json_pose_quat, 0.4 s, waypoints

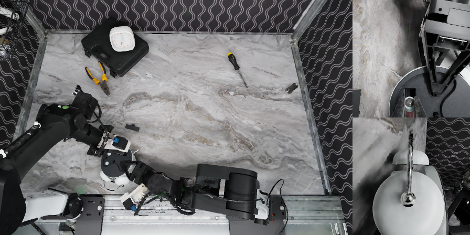R 131 128 50, 45 84 -30, 11 29 95, 53. L 179 150 95, -20 -61 -77, -96 29 2, 13. Camera 0 -28 852, 37 -1 -93, 0 -100 1
{"right": {"position": [0.131, 0.128, 0.050], "rotation": [0.155, 0.180, 0.787, 0.569], "gripper": 0.053}, "left": {"position": [0.179, 0.150, 0.095], "rotation": [0.280, 0.561, -0.754, 0.195], "gripper": 0.013}}

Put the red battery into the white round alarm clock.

{"right": {"position": [0.129, 0.129, 0.051], "rotation": [0.156, 0.179, 0.790, 0.565], "gripper": 0.013}, "left": {"position": [0.178, 0.157, 0.078], "rotation": [0.223, 0.578, -0.771, 0.148], "gripper": 0.000}}
